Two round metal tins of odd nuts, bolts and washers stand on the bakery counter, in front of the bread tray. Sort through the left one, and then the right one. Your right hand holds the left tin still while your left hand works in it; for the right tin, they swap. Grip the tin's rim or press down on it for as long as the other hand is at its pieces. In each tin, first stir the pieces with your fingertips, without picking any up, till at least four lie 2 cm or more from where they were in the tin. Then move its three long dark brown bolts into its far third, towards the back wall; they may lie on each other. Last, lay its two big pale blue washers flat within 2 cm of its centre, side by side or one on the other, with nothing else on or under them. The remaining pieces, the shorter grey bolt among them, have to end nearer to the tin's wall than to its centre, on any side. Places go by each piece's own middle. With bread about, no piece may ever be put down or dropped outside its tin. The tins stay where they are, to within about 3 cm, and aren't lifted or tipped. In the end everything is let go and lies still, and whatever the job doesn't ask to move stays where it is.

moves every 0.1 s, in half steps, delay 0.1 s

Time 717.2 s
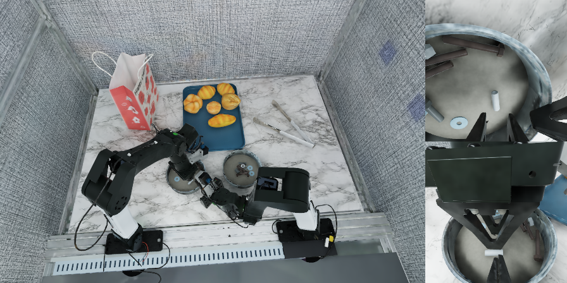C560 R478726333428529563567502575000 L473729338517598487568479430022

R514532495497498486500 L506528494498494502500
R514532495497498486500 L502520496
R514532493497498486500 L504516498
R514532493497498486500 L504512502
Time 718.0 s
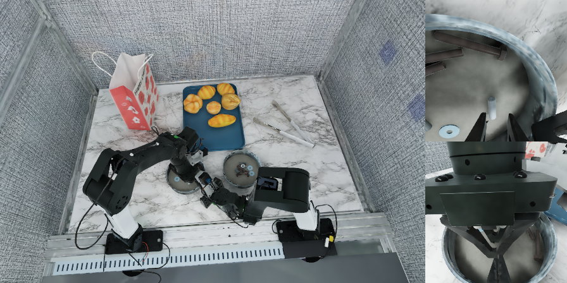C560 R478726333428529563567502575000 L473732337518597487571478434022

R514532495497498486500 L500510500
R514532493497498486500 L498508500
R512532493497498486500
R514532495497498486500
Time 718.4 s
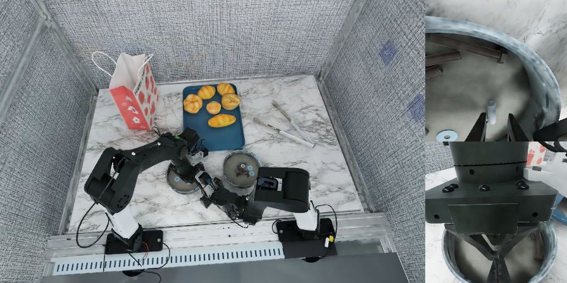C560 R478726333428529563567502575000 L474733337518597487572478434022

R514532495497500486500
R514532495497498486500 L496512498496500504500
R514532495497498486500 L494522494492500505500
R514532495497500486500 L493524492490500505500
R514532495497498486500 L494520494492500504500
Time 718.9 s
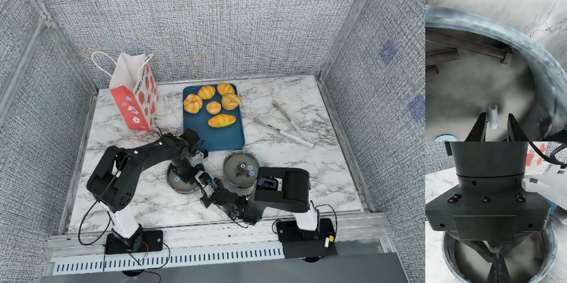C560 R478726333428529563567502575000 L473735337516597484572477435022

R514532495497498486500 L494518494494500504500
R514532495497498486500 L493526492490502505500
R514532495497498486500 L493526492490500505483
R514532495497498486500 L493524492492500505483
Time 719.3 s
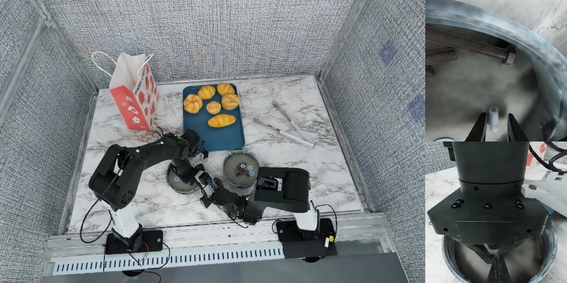C560 R478726333428529563567502575000 L473736337515597483573478435017

R514532495497498486500 L497524486492502502494
R514532493497498486500 L497518484490502501500
R514532493497498486500 L492486498500502500500
R514532495497498486500 L487454509508502500500
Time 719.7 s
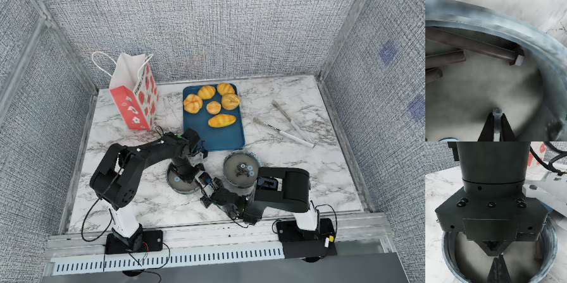C560 R478726333428529563567502575000 L472736337514598483573478435008

R514532495497498486500 L465450510519502509500
R514532495497498486500 L445446507531502518500
R514532493497498486500 L434466502537502524500
R514532493497498486500 L428490494534500530500
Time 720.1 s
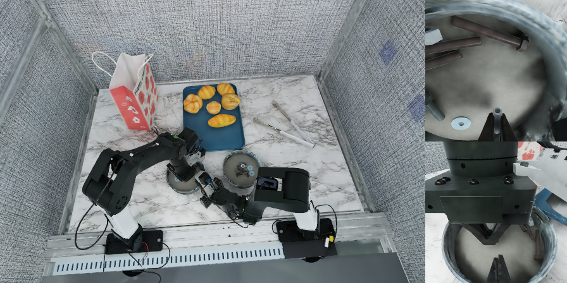C560 R478726333428529563567502575000 L468732337509599491574487433007

R514532495497498486500 L452514497521500521500
R514532495497498486500 L480522503509500511500
R514532495497498486500 L497514512508500500500
R514532495497498486500 L501510510
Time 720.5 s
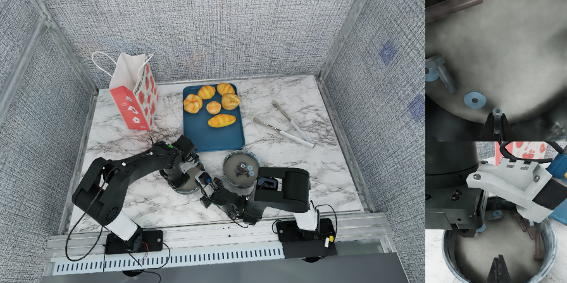C560 R478726333428529563567502575000 L460734334499600498574500432007

R514532495497498486500 L498502504502500500509
R514532495497498486500 L498492502502500502509
R512532493497498486500 L496472506502496500506
R512532493497498486500 L495454510504490500500
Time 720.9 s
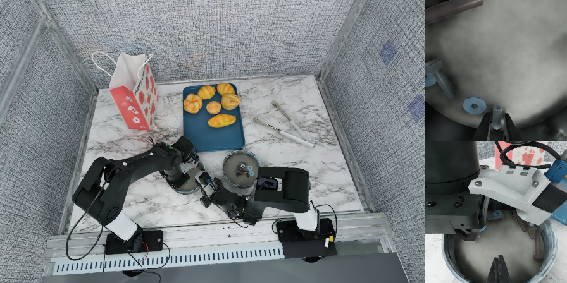C560 R478726333428529563567502575000 L460735334499600498574500432015

R514532495497498486500 L496444528516468499500
R514532495497498486500 L497440546526446498500
R514532495497498486500 L498448560538414496520
R514532495497498486500 L498458570546390495520
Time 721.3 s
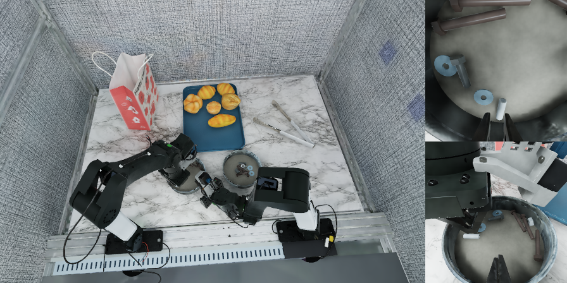C560 R478726333428529563567502575000 L460731337498600503583503444020

R514532495497498486500 L493466574550372495510
R514532493497498486500 L493470576555364493500
R512532493497498486500 L490472571554360495500
R514532495497498486500 L486476567552358497500
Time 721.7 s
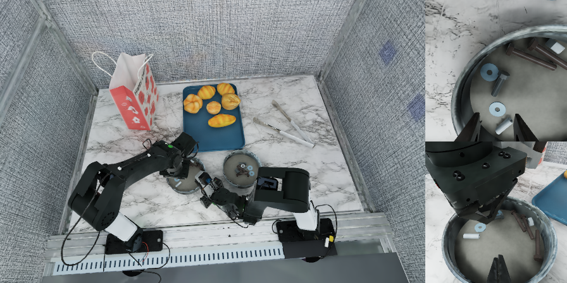C560 R478726333428529563567502575000 L458728345488597521599510509034

R514532495497498486500 L486486567552356495500
R514532495497498486500 L484492563553356493500
R514532493497498486500 L485498549538402494500
R514532495497498486500 L488502539524450495500
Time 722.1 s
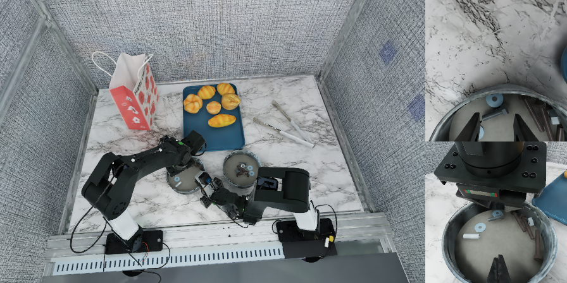C560 R478726333428529563567502575000 L458730353475593528578503563034

R514532495497498486500 L489504523514480499500
R514532495497498486500 L491508515508492500500
R514532493497498486500 L489508509506494504500
R514532493497498486500 L486504505504494504500
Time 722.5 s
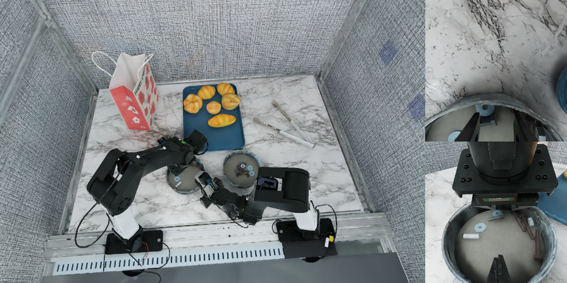C560 R478726333428529563567502575000 L458732355474592529569497572034

R514532495497498486500 L488498507504496504500
R514532495497498486500 L488494507504496504500
R514532495497498486500 L486494505504498506500
R514532495497498486500 L486494505504498506500
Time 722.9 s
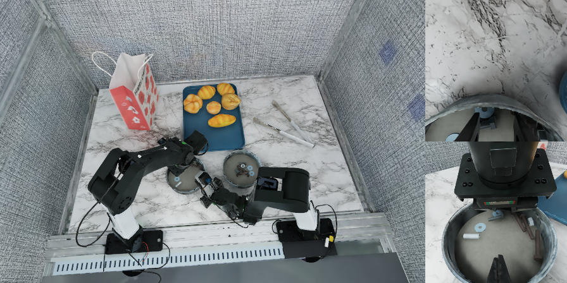C560 R478726333428529563567502575000 L458732355474592530568496573034

R514532495497498486500 L488496505
R512532493497498486500 L490496503
R512532493497498486500 L492496504
R514532495497498486500 L492496504
R514532495497498486500 L492496504
R514532495497498486500 L494496504
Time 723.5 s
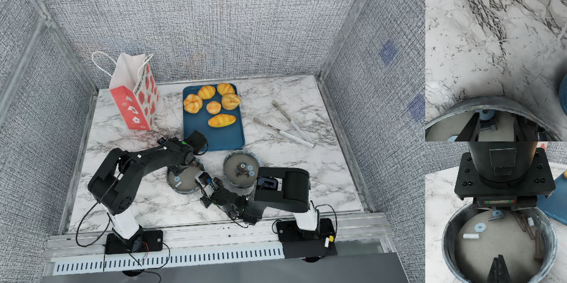C560 R478726333428529563567502575000 L458732355472591530568497573034

R514532495497498486500 L494496504
R514532495497498486500 L496498504
R514532495497498486500 L498498504
R512532493497498486500 L498498504
R512532493497498486500 L498498504
R514532495497498486500 L498498504
R514532495497500486500 L498498504
R514532495497498486500 L498498504
R514532495497498486500 L498498504
R514532495497498486500 L498498504
R514532495497498486500 L498498504
R514532495497498486500 L498498504
R514532495497498486500 L494490504
R514532493497498486500 L488484505504500498500
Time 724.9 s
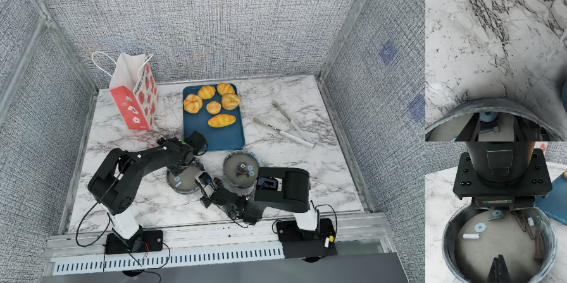C560 R478726333428529563567502575000 L457732355471591530568498573034

R514532493497498486500 L488490503
R514532495495498486500 L492496500502498498500
R514532495497498488500 L504498502
R514532495497498488500 L506498502
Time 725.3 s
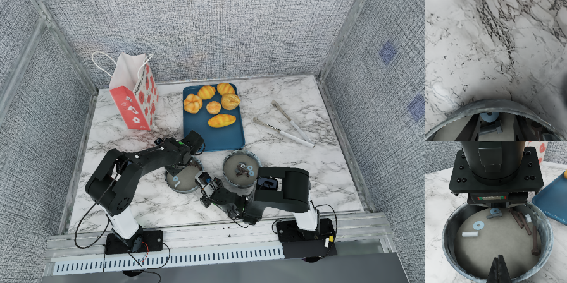C560 R478726334428529563567502575000 L454732355470591530568498574034

R512530493497498488500 L506498502
R514530493495498486500 L506498500
R514530493495498486500 L506498500
R514532495495498486500 L506498500
R514532493495498486500 L506498500
R514530493495498486500 L506498500
R514530493495498486500 L506498500
R514532493495498486500 L506498500
R514530493495498486500 L506498500
R514530493495498486500 L506498500
R514532495495498486500 L506498500
R514532495495498486500 L506498500
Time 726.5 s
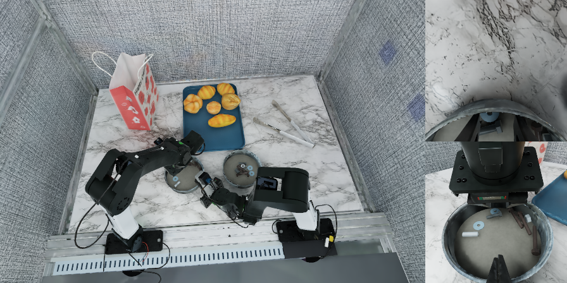C560 R478726334428529563567502575000 L454732355470591530567498574034

R514532493495498486500 L506498500
R512530493495498486500 L506498500
R512530493495498486500 L504498500
R514530493497498486500 L504498502
R514530493497498486500 L504498500
R514530495495498486500 L504498500
R514530495495498486500 L504498500
R514532495495498486500 L504498500
R514532493495498486500 L504498500
R512530493495498486500 L504498500
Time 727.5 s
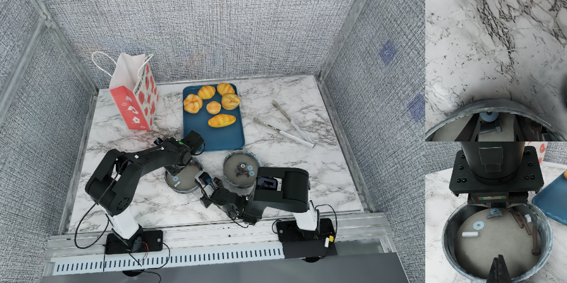C560 R478726334428529563567502575000 L454731355470591530567497574034

R512530493495498486500
R514530493495498486500
R514530493495498486500
R514530493497498486500
R514532493495498486500 L498516496494502504500
R514530495495498486500 L496528492490502505500
R514530495495498486500 L495534490488502507500
R514530493495498486500 L493540488485502509500
R512530493495498486500 L491544485485500509500
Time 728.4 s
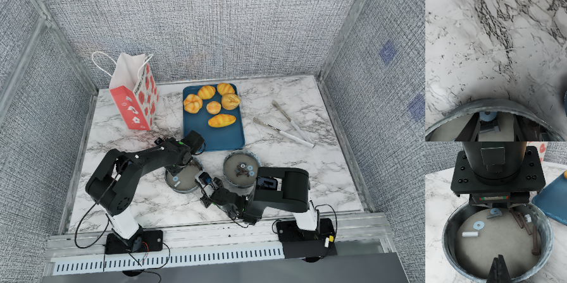C560 R478726334428529563567502575000 L455732356471591530567497574034

R514532493495498486500 L489542481483500511500
R514530493497498486500 L489534483485500509479
R514530493497498486500 L489528483488502507479
R514530493495498486500 L491524483488502505489
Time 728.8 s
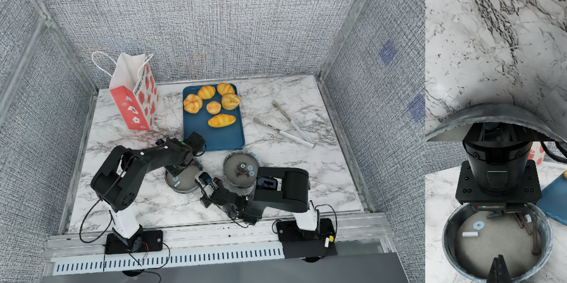C560 R478726334428529563567502575000 L454735355468591528567501574020

R514530495495498486500 L491524483488500505500
R514530495495498486500 L505498478490506501500
R514530493495498486500 L520470475494510498500
R514530493495498486500 L536462474496538496500
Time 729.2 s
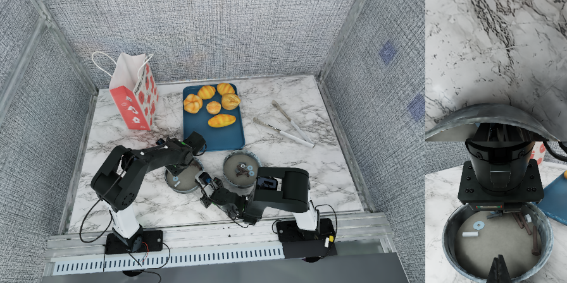C560 R478726334428529563567502575000 L455735356469590529568500574014

R514530493495498486500 L551458477498566494500
R514532493495498486500 L556472469498594496500
R514532493495498486500 L557494459496614500500
R514530493495498486500 L553510455494622504500
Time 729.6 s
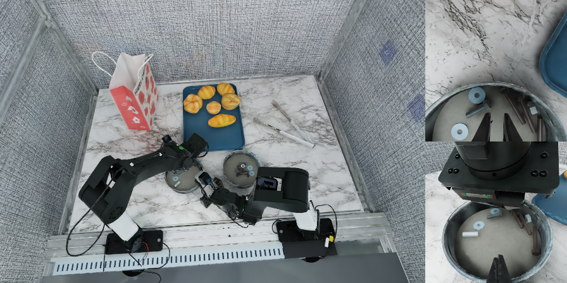C560 R478726334428529563567502575000 L461728353481590539586497550014

R514530493495498486500 L555514459496626506500
R514530493495498486500 L544520469496602504500
R514530493495498486500 L534528474494580504500
R514530495495498486500 L521536481494548500500
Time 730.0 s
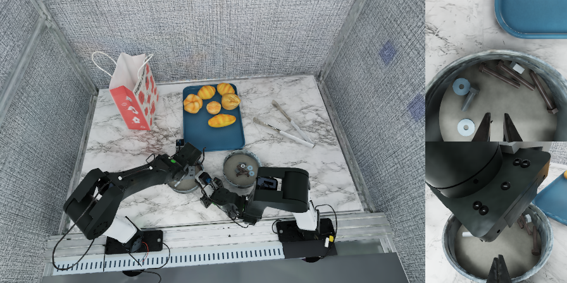C560 R478726334428529563567502575000 L466730348499591542600501500014

R514530493495498486500 L513544485494524500500
R514530493495498486500 L509542487494512498500
R514530493495498486500 L505538486492508498500
R514530493495498486500 L503524486492504498514
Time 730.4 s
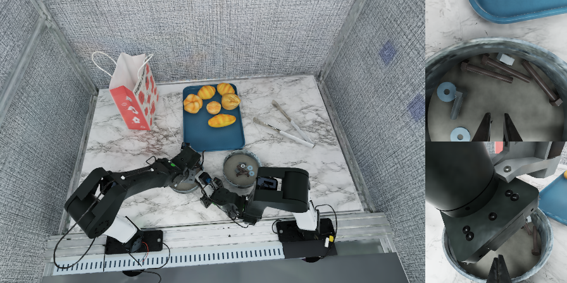C560 R478726334428529563567502575000 L467734346502591541599503487014

R514532493495498486500 L503512484492504500514
R514532493495498486500 L496500468486500501508
R514530495495498486500 L489486451480498501500
R514530495495498486500 L475478448458476497508
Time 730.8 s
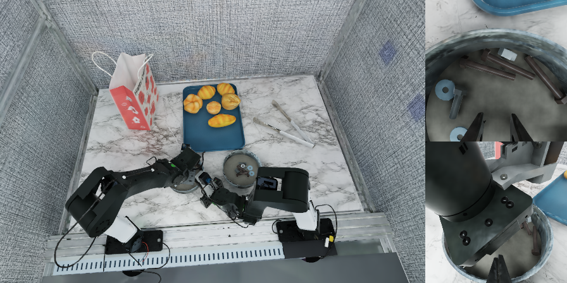C560 R478726334428529563567502575000 L465735344500593538599505487027

R514530493495498486500 L469470454440456490508
R512530493495498486500 L458486465427440489500
R514530493495498486500 L444514463416432491500
R514530493497498486500 L460538461438454494500
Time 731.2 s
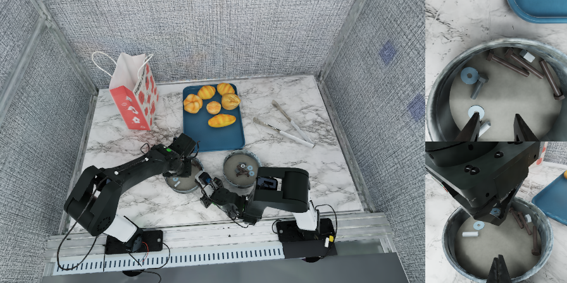C560 R478726334428529563567502575000 L460729346499599516599499513035

R514530493495498486500 L484542469464478494500
R514530493495498486500 L504528472484496493500
R514530495497498486500 L507522476490502493500
R514530493495498486500 L506522474490500495500
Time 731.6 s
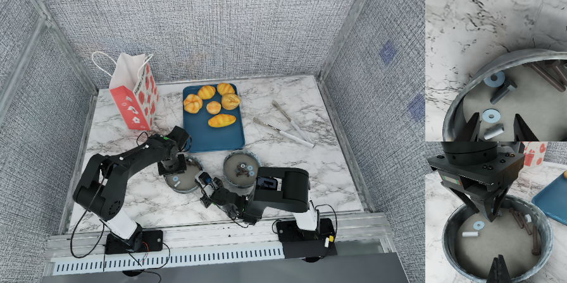C560 R478726334428529563567502575000 L457732345499600506597500522035

R514530493495498486500 L505518476490500495500
R514530493495498486500 L505516478490500495500
R514530495495498486500 L505514478490500495500
R514530495495498486500 L505514476490502495500
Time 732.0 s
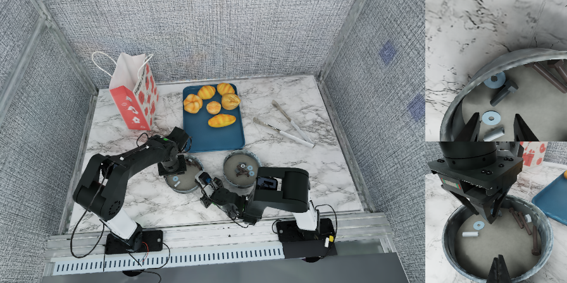C560 R478726334428529563567502575000 L457733345500600505597499522035

R514530493497498486500 L505512480490502497500
R514530493495498486500 L505508486494500498500
R514530493495498486500 L502504492
R514530493497498486500 L500504494
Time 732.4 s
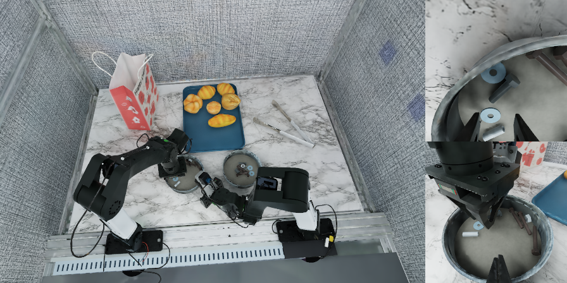C560 R478726334428529563567502575000 L458734343502600502598498522035

R514530493497498486500 L498502496
R514530493495498486500
R514530495495498486500
R514530495495498486500
R514530493495498486500
R514532493495498486500 L498478504504496502500
R514532493495498486500 L498454508506492504500
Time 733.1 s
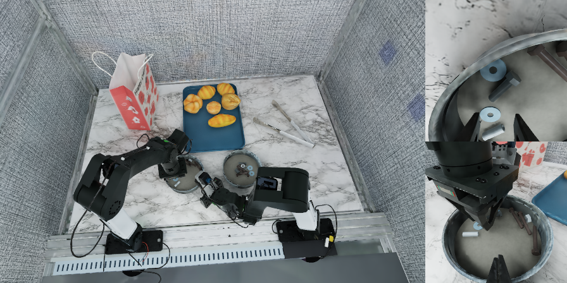C560 R478726334428529563567502575000 L458734342502600502597498522035

R514530493497498486500 L494446532523470511500
R514532493495498486500 L492440558539450518500
R514530493495498486500 L485450573553430525500
R514530495495498486500 L479462579558416530500
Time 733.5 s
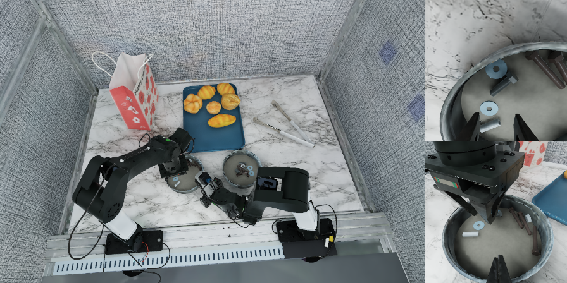C560 R478726334428529563567502575000 L458730344495600508594502535035

R514530493497498486500 L479476577560410528500
R514530493495498486500 L481490573560408528500
R514530493495498486500 L482502557543438517500
R514532495495498486500 L485506543526470508500
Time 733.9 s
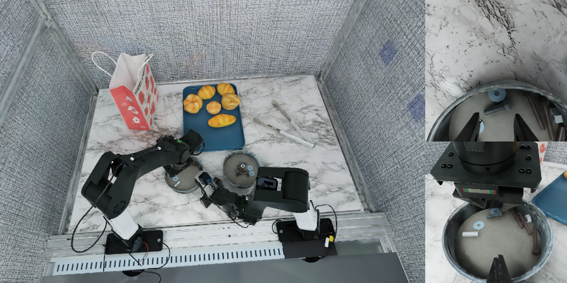C560 R478726334428529563567502575000 L456730351474594524574503568035

R514530495495498486500 L484504531516488503500
R514530493495498486500 L481508521508494502500
R514530493495498486500 L481508513504494504500
R512530493495498486500 L483504511504496504500
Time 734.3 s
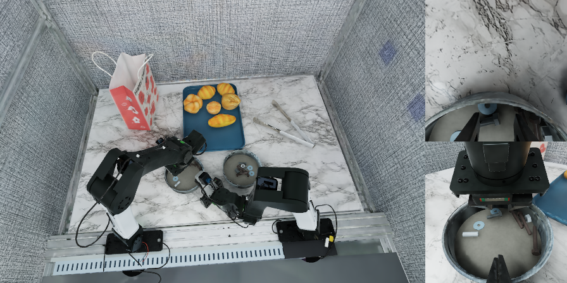C560 R478726334428529563567502575000 L456732354472592527568499573035

R514530493495498486500 L487498511504498504500
R514530493495498486500 L489496511506498504500
R514530493495498486500 L487496511504498504500
R514530493495498486500 L487496509504498504500
